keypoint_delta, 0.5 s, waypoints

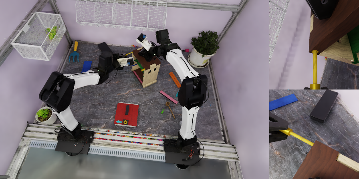R 50 665 640, -68 60 42, 52 0 86, 0. L -47 682 635, 53 25 81, 24 87 -43, 11. Camera 888, 2 87 50, 100 -2 0

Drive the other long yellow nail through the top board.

R501500499499500500499500500 L506499504499498502501506498
